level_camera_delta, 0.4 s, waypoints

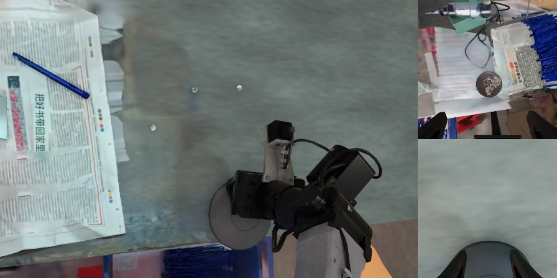R 369 691 34, 3 97 24, 100 -1 -7, 54. L -443 406 -7, 5 90 44, 99 0 -11, 92. Camera 715, 39 91 14, 92 -40 0

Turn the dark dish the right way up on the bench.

R498505487498500502499 L500500500
